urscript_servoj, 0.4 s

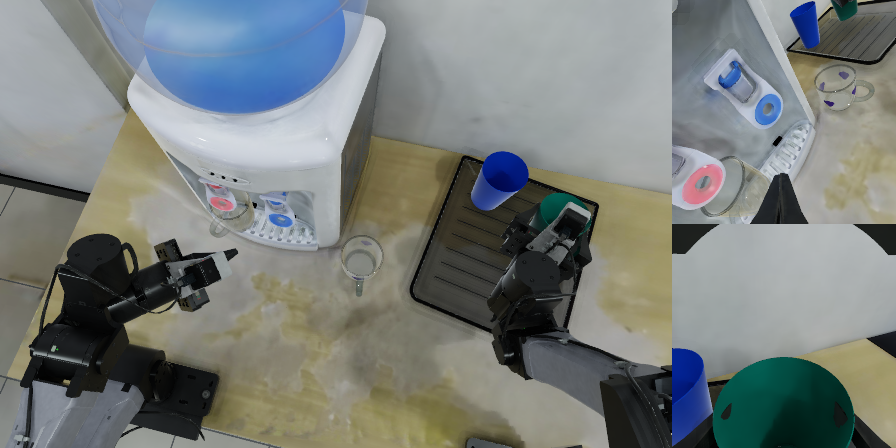R joints 22 96 25 60 46 4, 389 -283 128, 90 -42 -15, -41 -91 7, 76. L joints 1 24 21 -28 40 48, 206 214 165, 68 -61 -40, -73 -54 -42, 0. Camera 58 14 806, 34 8 -94, 22 -97 0
servoj([0.3760, 1.6696, 0.4431, 1.0402, 0.8003, 0.0661]) # right
rq_move(45) # right
servoj([0.0251, 0.4155, 0.3678, -0.4836, 0.6937, 0.8441]) # left
rq_move(255) # left

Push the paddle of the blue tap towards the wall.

servoj([0.2572, 1.8240, 0.5684, 1.1995, 0.7358, 0.0329]) # right
rq_move(105) # right
servoj([0.0247, 0.4127, 0.3755, -0.4873, 0.6931, 0.8430]) # left
